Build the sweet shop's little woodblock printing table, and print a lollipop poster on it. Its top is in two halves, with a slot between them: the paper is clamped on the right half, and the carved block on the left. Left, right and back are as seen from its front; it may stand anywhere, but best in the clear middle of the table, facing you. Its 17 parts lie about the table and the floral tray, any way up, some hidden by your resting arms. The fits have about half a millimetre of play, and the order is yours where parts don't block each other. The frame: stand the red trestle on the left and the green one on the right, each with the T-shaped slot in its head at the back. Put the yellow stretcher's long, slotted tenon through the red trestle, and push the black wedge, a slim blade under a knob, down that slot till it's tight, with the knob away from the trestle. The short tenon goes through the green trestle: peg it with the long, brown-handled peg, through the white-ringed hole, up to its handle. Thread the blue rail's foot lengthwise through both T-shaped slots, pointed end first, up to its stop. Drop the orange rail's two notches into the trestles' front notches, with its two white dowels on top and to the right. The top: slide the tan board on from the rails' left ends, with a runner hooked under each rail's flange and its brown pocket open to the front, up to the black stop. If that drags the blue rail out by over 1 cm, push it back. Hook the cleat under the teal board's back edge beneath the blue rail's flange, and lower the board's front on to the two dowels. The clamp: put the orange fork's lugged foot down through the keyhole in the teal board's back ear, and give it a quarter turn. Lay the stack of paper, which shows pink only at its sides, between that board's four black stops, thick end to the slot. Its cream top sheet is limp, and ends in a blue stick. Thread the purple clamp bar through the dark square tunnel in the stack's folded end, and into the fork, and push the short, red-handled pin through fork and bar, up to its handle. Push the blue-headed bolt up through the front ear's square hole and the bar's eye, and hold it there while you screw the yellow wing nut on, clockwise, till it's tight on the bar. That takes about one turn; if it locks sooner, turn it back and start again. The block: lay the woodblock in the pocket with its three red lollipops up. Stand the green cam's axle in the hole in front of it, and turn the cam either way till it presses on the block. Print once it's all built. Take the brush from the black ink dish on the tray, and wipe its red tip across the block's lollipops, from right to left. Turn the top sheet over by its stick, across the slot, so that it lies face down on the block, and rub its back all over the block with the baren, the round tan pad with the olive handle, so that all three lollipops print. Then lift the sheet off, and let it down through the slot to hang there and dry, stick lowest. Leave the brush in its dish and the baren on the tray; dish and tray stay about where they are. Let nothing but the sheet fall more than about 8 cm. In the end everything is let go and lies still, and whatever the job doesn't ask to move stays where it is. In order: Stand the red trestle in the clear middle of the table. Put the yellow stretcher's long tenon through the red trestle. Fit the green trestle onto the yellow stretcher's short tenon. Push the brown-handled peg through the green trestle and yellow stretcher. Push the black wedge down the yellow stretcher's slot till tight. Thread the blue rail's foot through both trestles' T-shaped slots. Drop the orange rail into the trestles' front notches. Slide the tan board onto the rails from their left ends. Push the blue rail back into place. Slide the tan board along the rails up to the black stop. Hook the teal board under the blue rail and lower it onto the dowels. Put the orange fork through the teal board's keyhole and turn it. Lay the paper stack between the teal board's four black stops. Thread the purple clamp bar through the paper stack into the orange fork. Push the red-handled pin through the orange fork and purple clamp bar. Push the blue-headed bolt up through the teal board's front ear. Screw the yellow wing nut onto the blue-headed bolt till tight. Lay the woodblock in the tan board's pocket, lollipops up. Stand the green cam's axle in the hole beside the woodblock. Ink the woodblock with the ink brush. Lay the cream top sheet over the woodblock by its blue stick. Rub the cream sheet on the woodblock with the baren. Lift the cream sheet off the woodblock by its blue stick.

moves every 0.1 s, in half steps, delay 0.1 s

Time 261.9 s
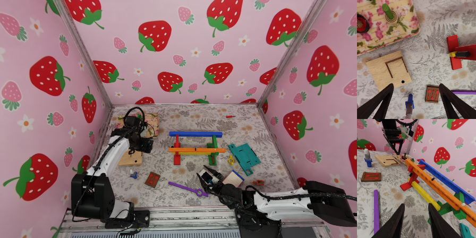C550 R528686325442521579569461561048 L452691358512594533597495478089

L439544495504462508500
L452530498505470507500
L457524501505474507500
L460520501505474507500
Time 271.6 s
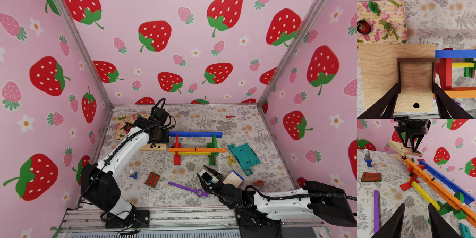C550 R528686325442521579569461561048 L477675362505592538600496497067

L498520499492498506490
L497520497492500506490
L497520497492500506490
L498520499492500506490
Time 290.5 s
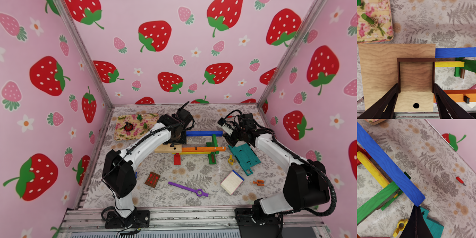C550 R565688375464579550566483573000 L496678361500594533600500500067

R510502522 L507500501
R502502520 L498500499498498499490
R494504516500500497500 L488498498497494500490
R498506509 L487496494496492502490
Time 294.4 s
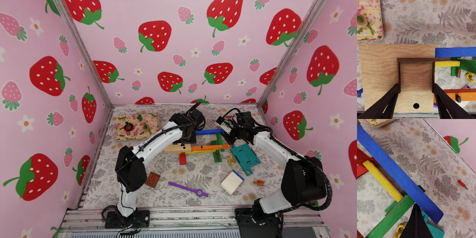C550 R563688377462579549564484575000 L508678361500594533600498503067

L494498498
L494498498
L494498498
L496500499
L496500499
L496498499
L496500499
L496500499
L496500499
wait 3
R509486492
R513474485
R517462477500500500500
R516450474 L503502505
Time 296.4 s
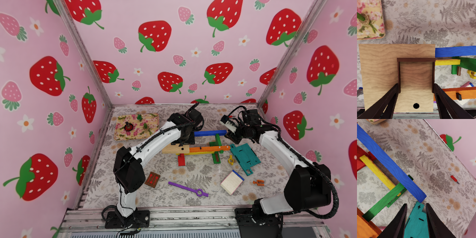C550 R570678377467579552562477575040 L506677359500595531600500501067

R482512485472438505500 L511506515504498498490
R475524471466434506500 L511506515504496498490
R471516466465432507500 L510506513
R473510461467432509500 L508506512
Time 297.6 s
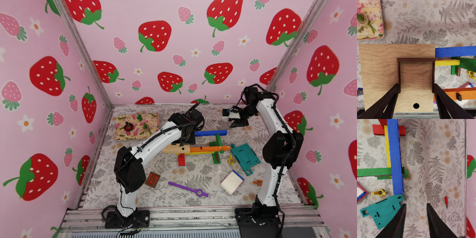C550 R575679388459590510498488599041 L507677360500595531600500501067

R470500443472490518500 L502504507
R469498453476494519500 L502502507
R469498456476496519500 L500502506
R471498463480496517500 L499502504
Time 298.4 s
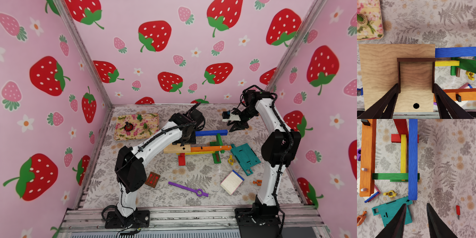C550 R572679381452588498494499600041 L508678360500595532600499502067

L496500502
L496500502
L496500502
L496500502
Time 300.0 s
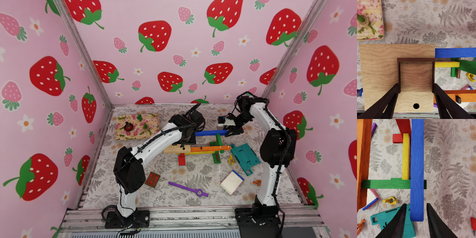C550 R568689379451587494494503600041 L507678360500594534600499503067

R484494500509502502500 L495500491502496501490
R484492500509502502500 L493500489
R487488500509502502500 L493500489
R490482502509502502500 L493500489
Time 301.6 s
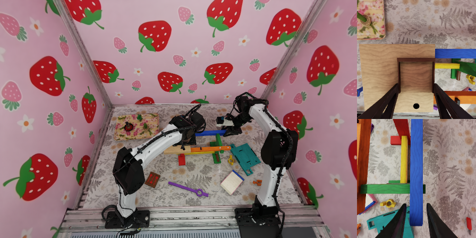C550 R565688379451587498494499600041 L507679360499593536600499506067

L497498495
L498498496
L498498496
L498498496
L498498496
L498498496
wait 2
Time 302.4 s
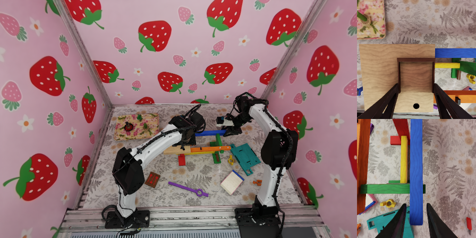C550 R565688379451587498494499600041 L507678360499593536600499506067

hold
R502500501500500500460
R502500501500500500460
R502500501500500500481
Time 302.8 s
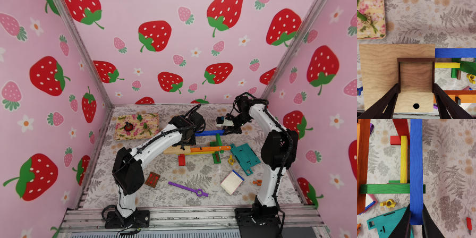C550 R565688379451587498494499600019 L507678360499593536600499506067

R502500501500500500481
R502500501500500500481
R497500500
R493502499
R490502499 L510500501
R486502498 L517500501
R487502500 L524500502
R489502501 L532502506
R492502501 L533504507
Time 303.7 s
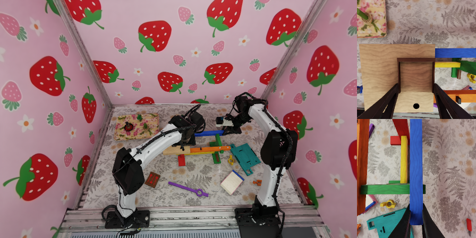C550 R564688379451587497493499600019 L506678359498594534600500507067

R493502502 L541506511506502500490
R492502501 L545508512507502498490
R492502501 L547508513507502498490
R492502501 L551512514508504496490
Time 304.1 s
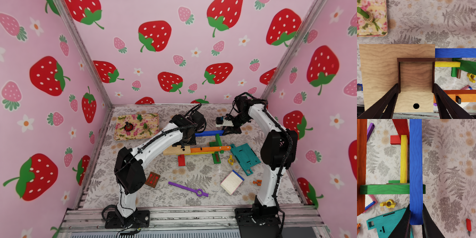C550 R564688379451587497493499600019 L507677358496594533600501508067

R492502501 L557512516508504496490
R492502501 L558514515508504496490
R492502501 L555516515507504495490
R490502499 L554518517507504495490
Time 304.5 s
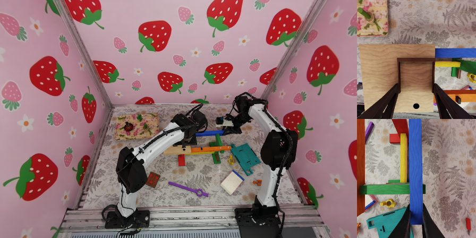C550 R565688379452588498493499600019 L507676358495594533600503508067

R490502499 L552518515508504494490
R490502499 L552520515508506494490
R490500499 L552520515508506494490
R490500499 L552520515508506494490
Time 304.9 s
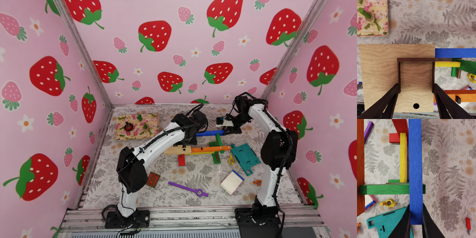C550 R565688379452588498493499600020 L507676358495594533600503508067

R490500499 L551520517506506492490
R489500501 L550518516506506492490
R489502501 L550518516505506494490
R489500501 L550518516505508494490
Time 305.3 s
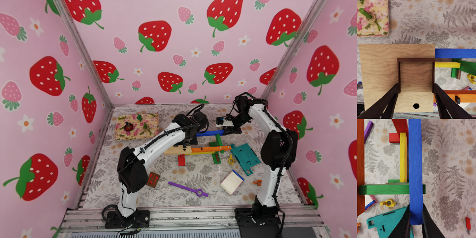C550 R565688379452588498493499600020 L508676358494594533600503509067

R489500501 L550518516505508494490
R487500500 L548520514506508492490
R487500500 L548520514506508492490
R487500500 L548520514506508492490
R487500500 L548520514506508492490
R487500500 L548520514506508492490
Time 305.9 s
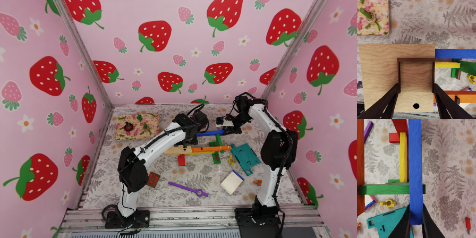C550 R565688379452588498493499600020 L508676358494594534599503510067

R487500500 L547520516506508492490
R487500500 L547520516505508491490
R487500500 L545520515504508493490
R487500500 L545520515504508493490
R487500500 L545520515505508491490
R487500500 L545518515505508491490
R487500500 L545520515504508493490
R487500500 L545520515504508493490
R487500500 L545520515504508493490
R487500500 L545520515504508493490
R486500498 L545518515504508493490
R486500498 L544518513504508493490
R486500498 L545520512504510493490
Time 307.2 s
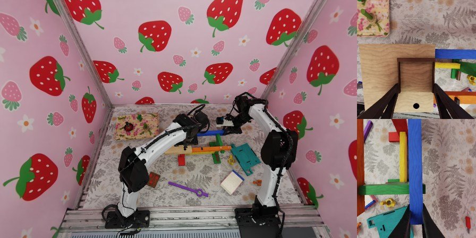C550 R565688379452588498494499600019 L508676359493594534599504510067

R486500498 L544520513504510493490
R486500498 L544520513504510493490
R500500500500500500490 L500500500500500500490
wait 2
L504500501
R497500500500500497490 L500504503503502497490
R496502499498502496490 L495508506
L495510506
R496502499500504494490 L495510506501504496490
R496504499498504493490 L494514508501506496490
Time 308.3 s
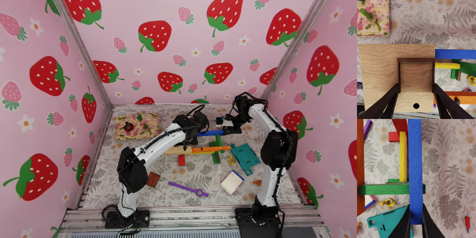C550 R565688379453588498493499600020 L508677358494594535599503510067

R496504499498504493490 L491516508502508494490
R498504499498504496490 L489518509502508494490
R501504498 L492514509501508496514
R501504498 L496510507500506497508
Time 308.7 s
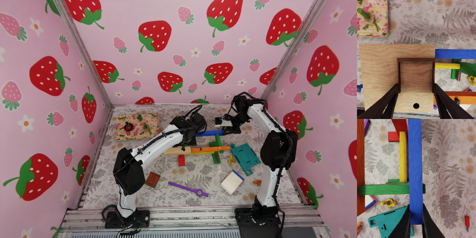C550 R564688379455590499495499600020 L507678359497593537600500508068

R500504500 L498506506498504499507
R503504500 L494504508
R503504500 L492502509
R503504500 L491502511
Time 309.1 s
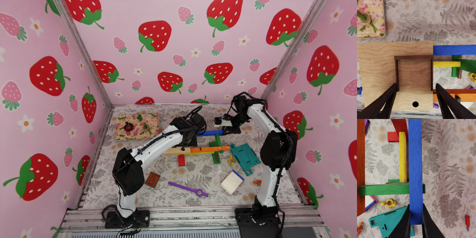C550 R564688379456590499495499600020 L507679358498593535600501504075

R503504500 L492502509500494497500
R503504500 L495502506
R501504498 L495502506
R501504498 L495502506
R501504498 L495502506
R503504500 L495502503
R501504498 L497504500
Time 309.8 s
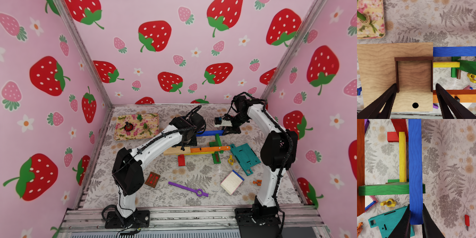C550 R564688379456590499495499600019 L507679359499593536600499505075

R501504498 L498504499
R501504498 L497504497
R501504498 L497504497
R501504498 L497504497
R501504498 L497504497
R501504498 L498504499
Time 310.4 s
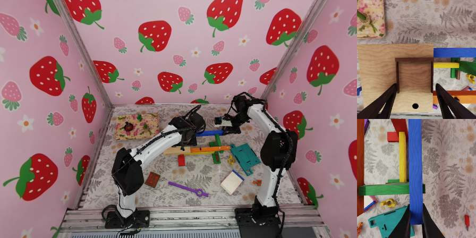C550 R564688379455589499495499600019 L507679359499593536600499506075

R501504498 L498504499
L498504499
R501504498
R501504498 L508502499
R501504498 L516502500500502500500
R501504498 L518500500
R501504498 L524500502
R501504498 L530500502
L530500505501504498500
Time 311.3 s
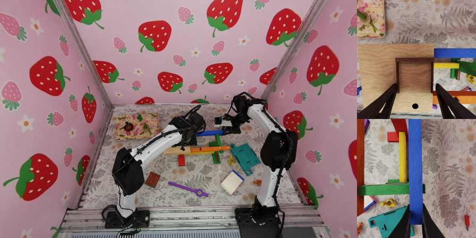C550 R564688379455589499495499600019 L507679359498594535600499507075

R501504498 L534500503
L540498502502504494500
L541498504502506494500
L540498502504506493500
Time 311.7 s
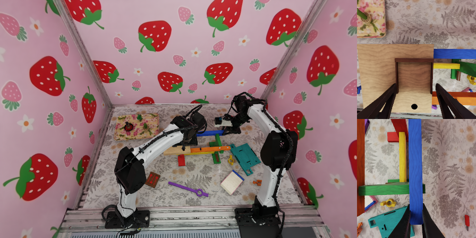C550 R564688379455589499495499600019 L508679360497594535600501508075

L538498501504506493500
L538498501504506493500
L538498501504506493500
L538498501504506493500
L534496503504506493500
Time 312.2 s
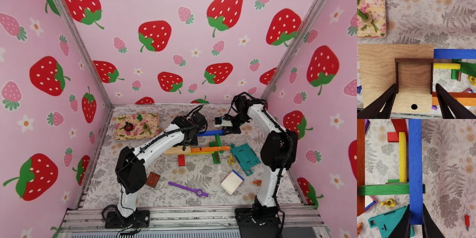C550 R564688379455589499495499600019 L509679360496593536600501507075

L529496503502504491500
L519498503501502493500
L510498503
L505500504
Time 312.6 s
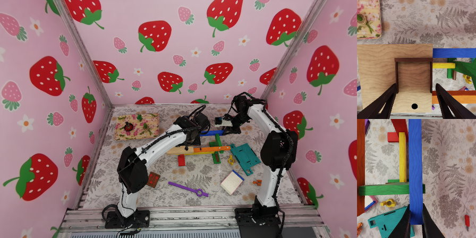C550 R564688379455589499495499600019 L512679360499593537600498506075

hold
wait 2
L510500503
L520500504
L527500505
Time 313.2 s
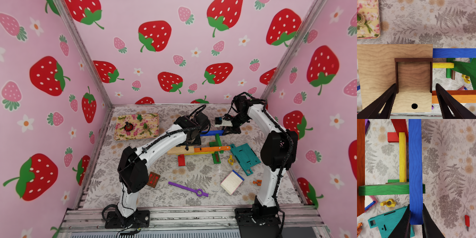C550 R564688379455589499495499600019 L513679360500593536600498506075

L530500505
L529500503
L524500502
L514502502
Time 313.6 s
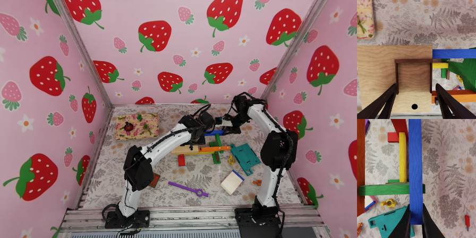C550 R564688379455589499495499600019 L519678361502593536600496505075

L510502501
L507502498500498503500
L510502498
L517500499
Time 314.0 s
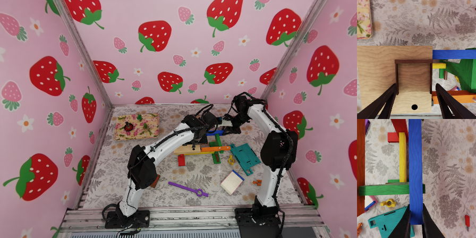C550 R564688379455589499495499600019 L521679361501593536600497506075

L523500498504500498500
L523500498
L523498498504502495500
L523498498502502494500
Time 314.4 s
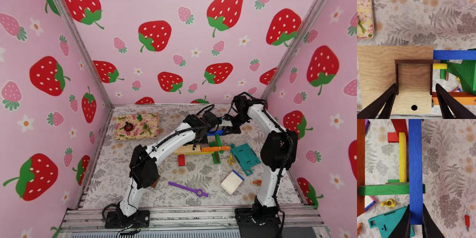C550 R564688379455589499495499600019 L521679361499593536600499506075

L523498498502502494500
L523498498504502493500
L523498498504502493500
L523498498504502493500
L521498500502502494500
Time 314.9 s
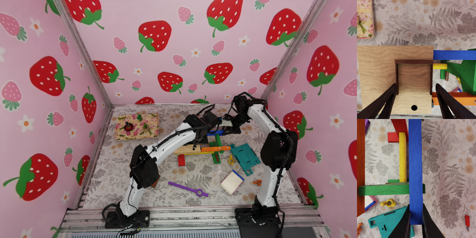C550 R564688379455589499495499600019 L521679361499593536600499507075

L520498498502502494500
L520498498501502493500
L518498500501502493500
L518498500501502493500
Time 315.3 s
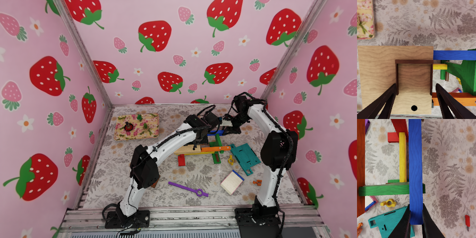C550 R564688379455589499495499600019 L521679361498593537600499507075

L518498500501502493500
L518498500501502493500
L520498498501502493500
L518498500501502493500
L518498500501502493500
L518498500501502493500
R496502499 L506496502501502496500
R490504499 L493494505501500498500
R490504499498500499521 L494476498
R492504501498500499521 L496464489
R492502501498500499518 L496452483
R495490506 L487454484
R498478509507500501500 L473452485
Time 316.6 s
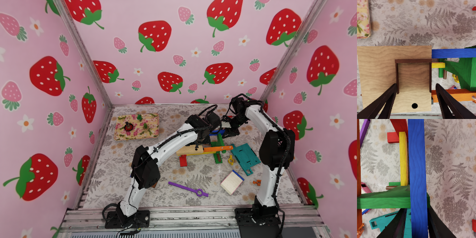C550 R564692378457590495495503600039 L527676359505593537600493504075

R496476507509500502500 L452460488500496513500
R496476507509500502500 L436466493500494518500
R496476507509500502500 L428468492498492521500
R496478507509500502500 L427474491498492524500
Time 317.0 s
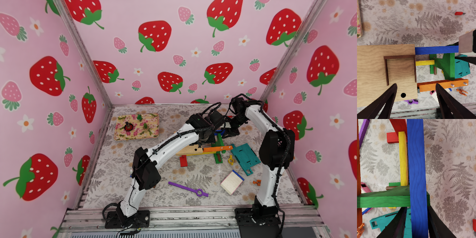C550 R564692378457590495496503600039 L530672358510592538599488503075

R496478507507500504500 L427472488498492524500
R498478506506500502500 L427478488497492526500
R499482504 L424486491497492526500
R498490499 L426490495497492526500
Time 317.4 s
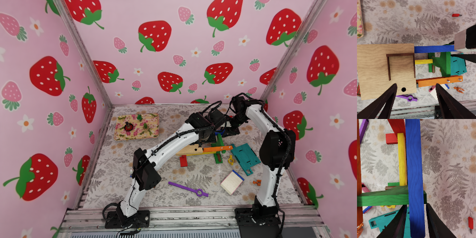C550 R563689379456590499496499600039 L530668357511592538599487503075

R498500496 L424494497497494526500
R498504496 L426494498497494526500
R500504494 L426494498497494526500
R500504494 L428494499497494526500
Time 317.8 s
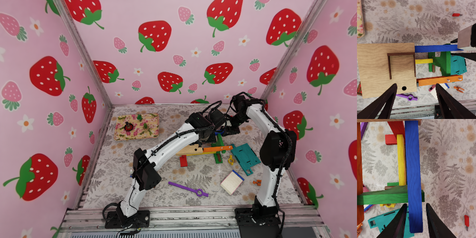C550 R563688379456590499496499600039 L529668356510592538599488503075

R500504494 L434492497498494524500
R500504494 L443492499499496520500
R501504496 L452496498499496517500
R500504497 L465498494498498512500
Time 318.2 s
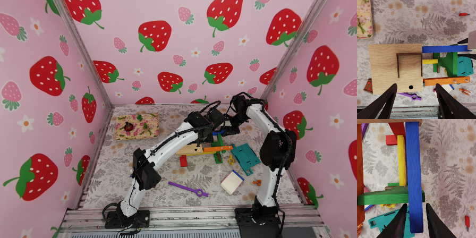C550 R563688379456590499496499600039 L524668357503592538600495505075

R500504497 L479498490499500507500
R501504498 L489496491
R500504500 L495494493
R500504500 L500492494
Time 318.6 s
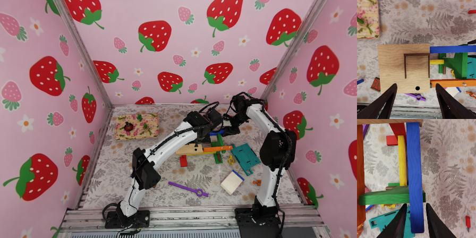C550 R563688379456590498496500600039 L521668357499593537600499506075

R500504500 L503492497
L503496497
L506500500
R500504500 L504502501
